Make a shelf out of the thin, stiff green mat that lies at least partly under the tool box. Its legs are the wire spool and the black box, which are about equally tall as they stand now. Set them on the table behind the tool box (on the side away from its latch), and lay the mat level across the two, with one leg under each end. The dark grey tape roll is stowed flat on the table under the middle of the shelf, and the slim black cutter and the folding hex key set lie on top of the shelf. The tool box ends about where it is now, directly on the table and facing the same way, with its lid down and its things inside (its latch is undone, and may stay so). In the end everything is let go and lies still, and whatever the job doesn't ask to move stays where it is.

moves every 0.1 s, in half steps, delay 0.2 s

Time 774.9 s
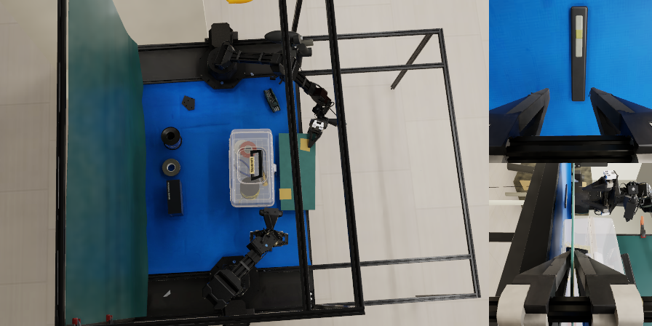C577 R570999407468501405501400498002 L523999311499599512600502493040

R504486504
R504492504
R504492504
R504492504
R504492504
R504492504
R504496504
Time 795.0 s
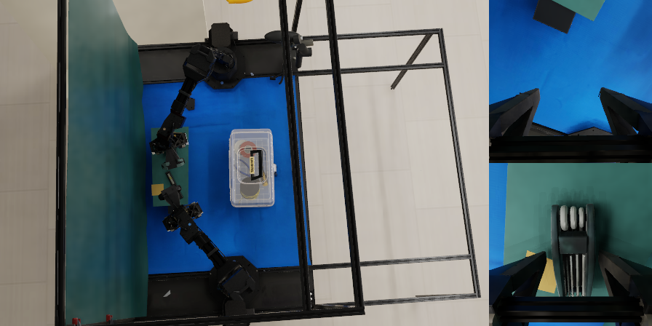C577 R425999405500600502404501472053 L440999328496599511589499546060

R496436496
R508414531
R524406570
R541410611496500502506
R552424635498500502506
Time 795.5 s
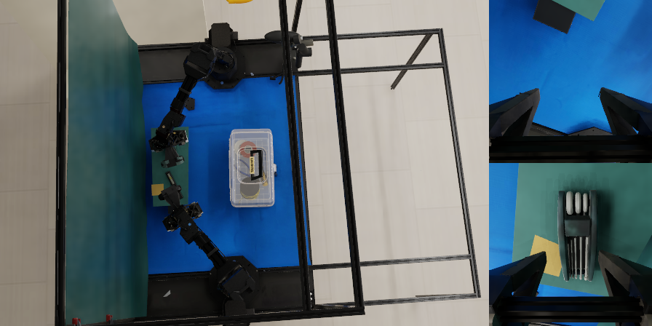C577 R426999408502600504404503472053 L440999328496599511589499546060

R550438633498500502506
R547448621
R527468576
R512486533
R504498508
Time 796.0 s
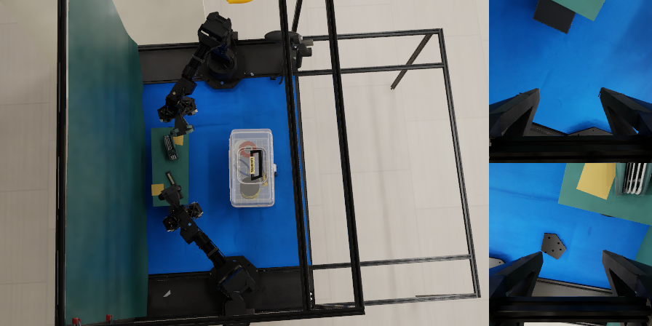C577 R436999434501600502404501472061 L440999328496599511589499546060

hold
hold
hold
hold
hold
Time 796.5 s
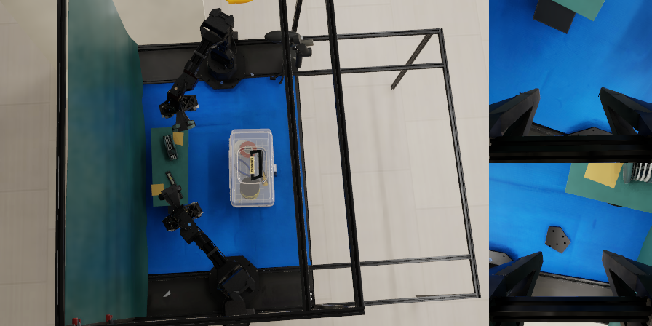C577 R437999437501600502404501472061 L440999328496599511589499546060

hold
hold
hold
hold
hold
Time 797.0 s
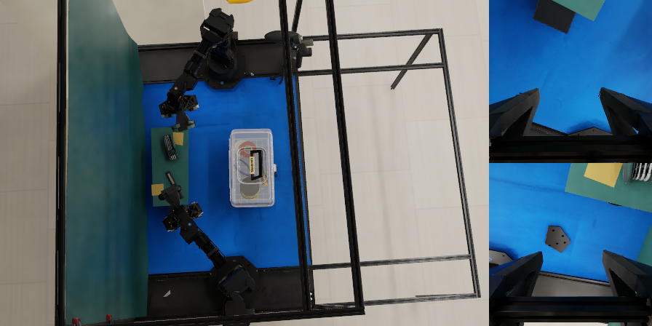C577 R437999437501600502404501472061 L440999328496599511589499546060

hold
hold
hold
hold
hold
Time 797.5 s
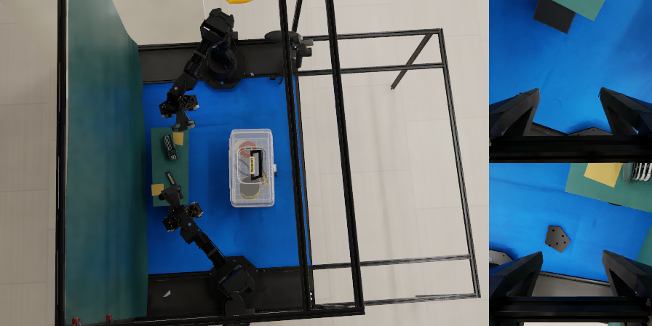C577 R437999437501600502404501472061 L440999328496599511589499546060

done
